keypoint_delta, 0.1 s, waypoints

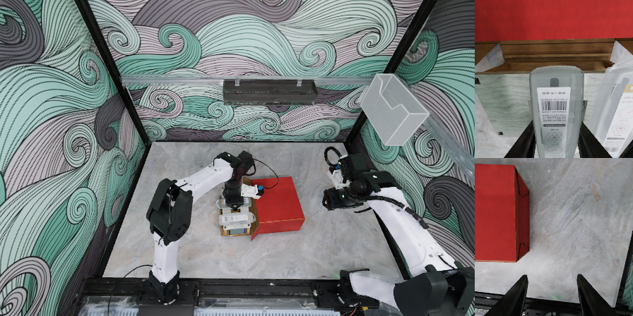R 343 683 378, -4 94 33, 99 0 12, 57. L -11 775 427, 1 100 3, 9 3 -100, 45. Camera 884, 0 76 65, 100 0 0

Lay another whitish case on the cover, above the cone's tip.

R500499500495500500504500501 L500508500500499505501501489
